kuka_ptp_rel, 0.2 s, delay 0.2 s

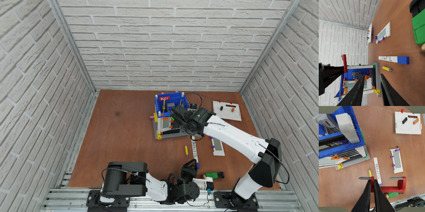R joints 50 97 89 -72 27 55, 284 -94 202, 45 -17 -88, -18 -98 10, 5. L joints -90 109 43 40 -57 59, 140 -106 112, 84 -49 -23, -28 -2 -96, 32. Camera -121 68 897, 62 0 -78, 1 -100 1

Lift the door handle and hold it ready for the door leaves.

R: GRIP(0.0)
L: PTP_REL {A1 1.51, A2 1.93, A3 1.54, A4 0.13, A5 -0.51, A6 5.15}
L: GRIP(31.3)
